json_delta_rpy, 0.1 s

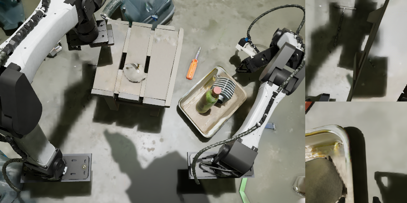R 412 -445 89, -1 47 -88, 50 -76 -41, 29. L 361 139 385, 14 3 -99, 16 -99 -1, 86. Camera -13 -9 1036, 28 -4 -96, -2 -100 4

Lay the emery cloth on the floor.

{"right": {"position": {"x": 0.3, "y": 0.2, "z": 0.2}, "rotation": {"roll": 0.0, "pitch": 0.1, "yaw": 0.1}, "grip": 0.30}, "left": {"position": {"x": -6.3, "y": -11.5, "z": 4.9}, "rotation": {"roll": 0.1, "pitch": -0.1, "yaw": 1.0}}}
